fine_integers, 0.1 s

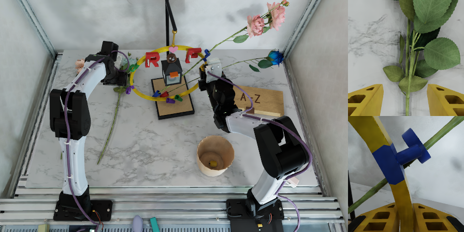R 478 -141 225, 98 19 -2, 19 -97 14, 10. L 525 228 70, 39 -3 -92, -6 -100 1, 41. Camera -158 -9 950, 50 -1 -87, -1 -100 1
47794,-14122,22484,-21850,-3581,-21753,1048,52518,22799,6973,30590,-880,6250,4080

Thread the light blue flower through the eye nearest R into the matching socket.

47795,-14110,22476,-21852,-3590,-21745,0,52239,22809,5926,30724,-975,5918,4182
